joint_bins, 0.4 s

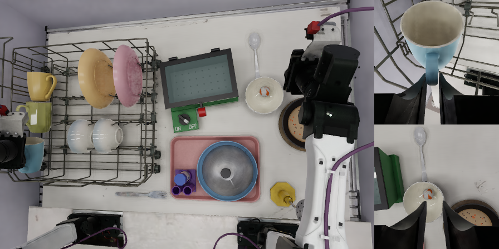R joints -10 104 94 -37 -13 -2, 473 -353 209, 69 11 -71, 0 -99 -15, 22. L joints 13 89 89 -79 -20 21, 247 434 229, 9 38 -92, -8 -92 -39, 14. Camera 288 -206 876, 8 19 -98, 0 -98 -19

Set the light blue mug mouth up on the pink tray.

128 128 128 128 128 128 63 128 128 128 128 129 129 0
